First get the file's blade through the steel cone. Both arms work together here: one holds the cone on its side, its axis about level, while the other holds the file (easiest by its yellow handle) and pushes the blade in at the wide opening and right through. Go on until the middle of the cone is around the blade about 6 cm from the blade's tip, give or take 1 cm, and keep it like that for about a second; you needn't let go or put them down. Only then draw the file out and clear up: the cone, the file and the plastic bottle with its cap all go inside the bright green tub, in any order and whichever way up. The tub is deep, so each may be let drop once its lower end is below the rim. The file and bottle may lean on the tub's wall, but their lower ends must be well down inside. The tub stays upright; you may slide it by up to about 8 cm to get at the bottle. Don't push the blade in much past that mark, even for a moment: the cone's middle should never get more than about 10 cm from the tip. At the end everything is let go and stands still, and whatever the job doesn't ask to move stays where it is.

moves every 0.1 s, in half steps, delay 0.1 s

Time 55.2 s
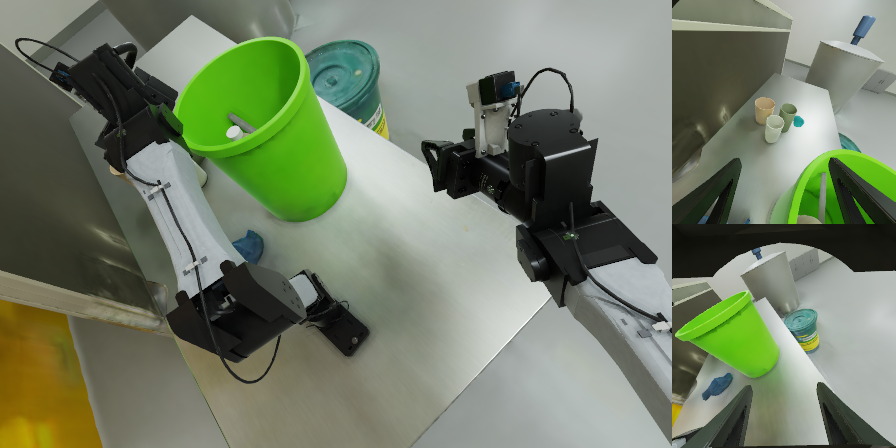C557 R505610341452525584585537538069 L376575366425531558554478581091

hold
hold
L499504502
L499504502
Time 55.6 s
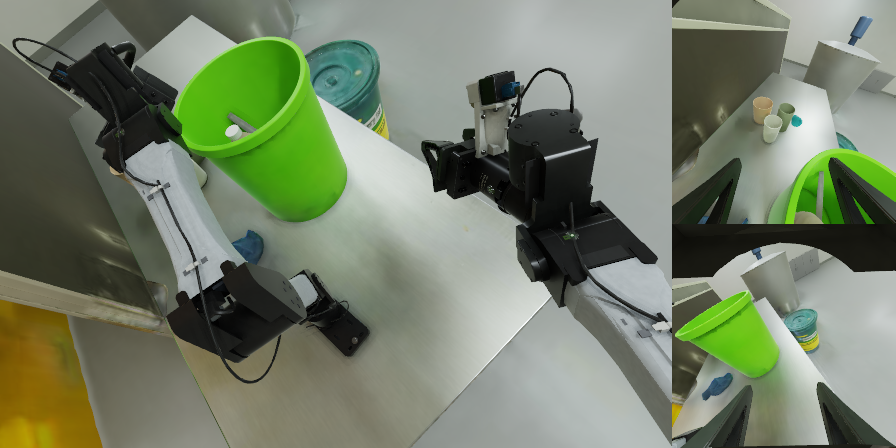C557 R505610341452525584585537538069 L377575366425532559554477581091

hold
L497504501
L497504501
hold
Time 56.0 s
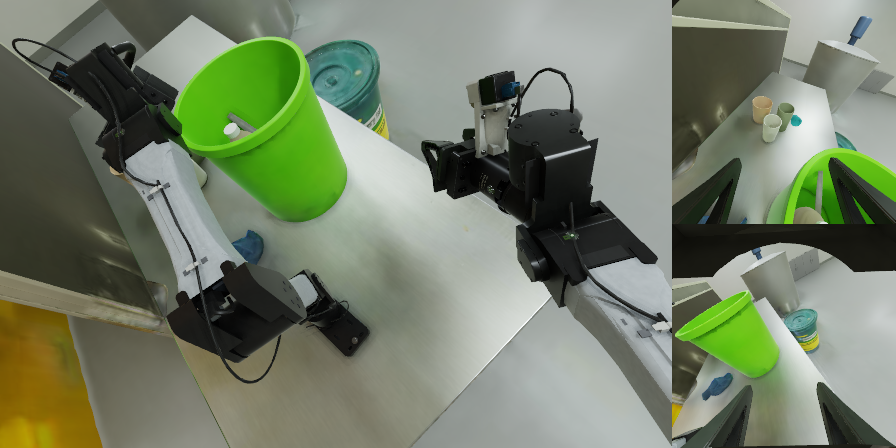C557 R505610341452525584585537538069 L377575366426532559554476581091

hold
L498502499
L497502501
hold
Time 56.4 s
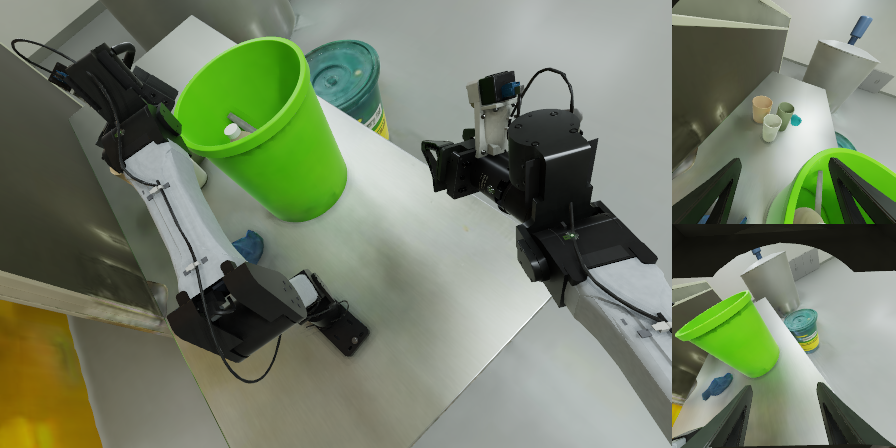C557 R505610341452525584585537538069 L377575366426532559554476581091

hold
L497504501
L497504501
L499504502
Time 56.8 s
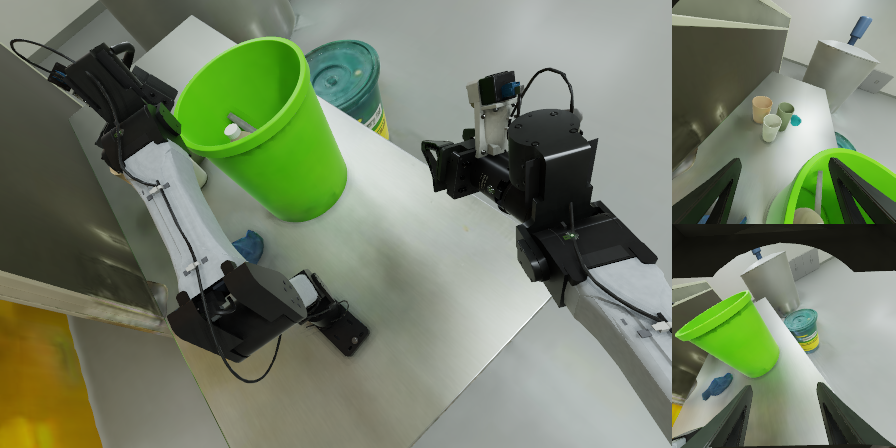C557 R505610341452525584585537538069 L376575366426532559554476581091

L499504502
L499504502
L499504502
L499504502
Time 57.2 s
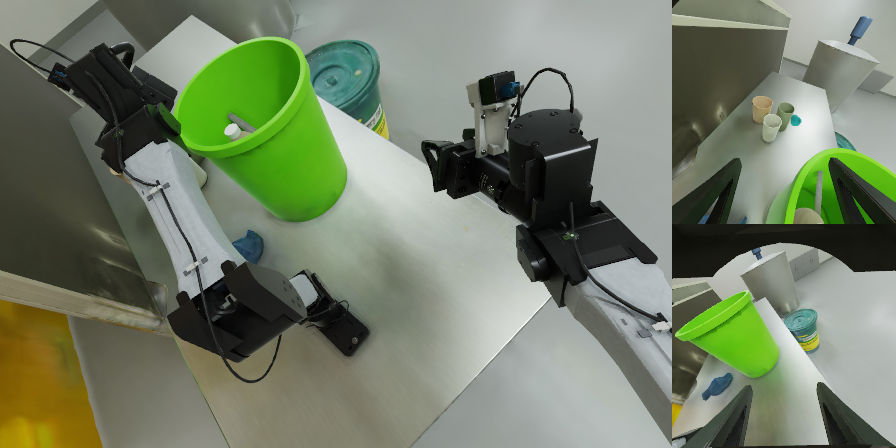C557 R505610341452525584585537538069 L376575366426532559554476581091

L499504502
L499504502
L499504502
hold
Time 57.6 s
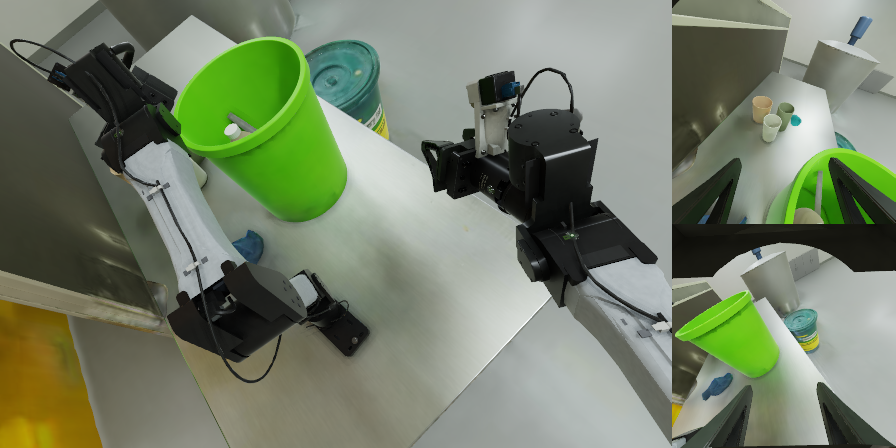C557 R505610341452525584585537538069 L376575366426532559554476581091

done
